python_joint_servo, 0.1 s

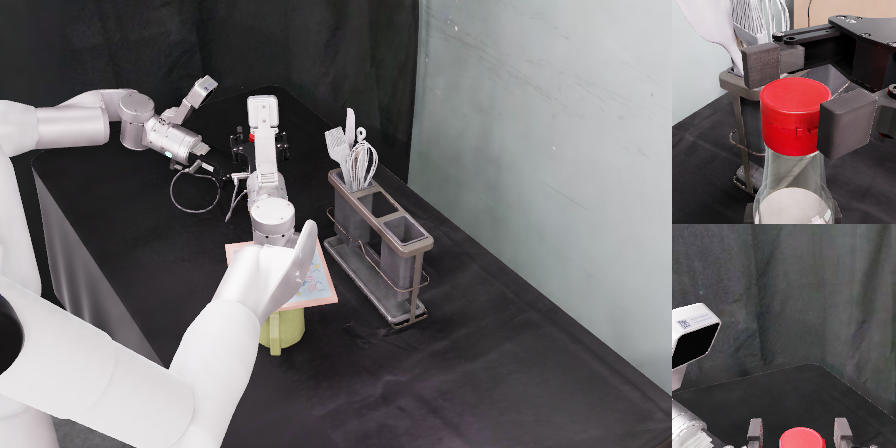R joints 37 5 -49 -71 28 3 23, 508 202 222, 39 92 1, 92 -39 0, 49. L joints -18 47 25 -78 -37 0 -46, 513 206 119, 57 -78 -26, -81 -59 0, 45. Camera 0 -828 931, 43 66 -61, 85 -53 1
right.servo_j([0.648, 0.086, -0.855, -1.238, 0.497, 0.048, 0.396])
right.gripper.move(0.049)
left.servo_j([-0.322, 0.812, 0.445, -1.357, -0.651, 0.004, -0.807])
left.gripper.move(0.045)

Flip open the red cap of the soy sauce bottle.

right.servo_j([0.649, 0.086, -0.855, -1.236, 0.498, 0.048, 0.397])
right.gripper.move(0.021)
left.gripper.move(0.025)
